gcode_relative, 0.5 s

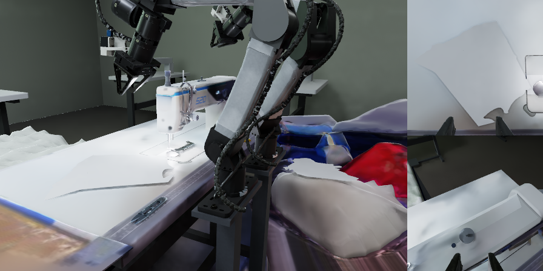R 239 -288 350, 74 -43 -51, -50 -87 1, 26. L 284 134 236, 48 0 -88, 0 -100 0, 40. Camera -224 713 332, 44 -86 -27, -89 -46 1

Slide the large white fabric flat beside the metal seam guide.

M2
